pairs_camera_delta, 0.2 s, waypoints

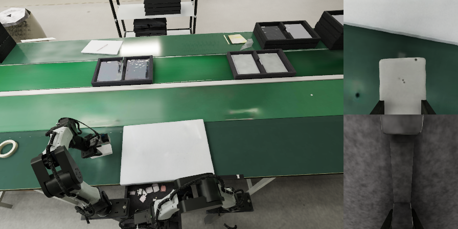R -40 503 906, 5 57 82, -4 -82 57, 18. L -360 179 949, 40 41 82, 28 80 -53, 39. Camera 958, -3 -57 -82

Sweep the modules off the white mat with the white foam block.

R: position x=+0 y=+0 z=+0 rotation rx=+0.7 ry=+0.0 rz=+0.1 grip=-18 | L: position x=-3 y=-6 z=+3 rotation rx=-1.4 ry=+1.2 rz=-2.0 grip=-39
